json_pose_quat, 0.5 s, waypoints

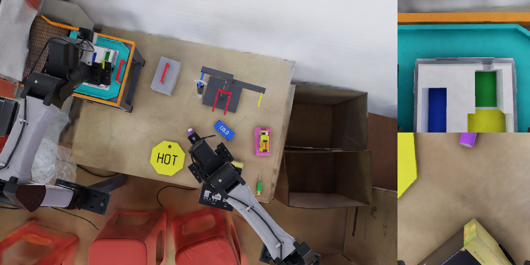R 265 -11 100, 13 17 -98, 78 -63 -1, 87. L 455 402 198, 52 2 -86, 3 -100 0, 91. Camera 290 26 1010, 6 2 -100, 28 -96 0
{"right": {"position": [0.265, -0.011, 0.100], "rotation": [0.049, -0.897, -0.430, -0.095], "gripper": 0.087}, "left": {"position": [0.455, 0.402, 0.198], "rotation": [0.004, -0.963, -0.017, -0.268], "gripper": 0.091}}

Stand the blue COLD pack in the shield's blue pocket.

{"right": {"position": [0.265, -0.011, 0.099], "rotation": [0.046, -0.897, -0.429, -0.097], "gripper": 0.086}, "left": {"position": [0.432, 0.402, 0.228], "rotation": [0.003, -0.955, -0.017, -0.295], "gripper": 0.092}}
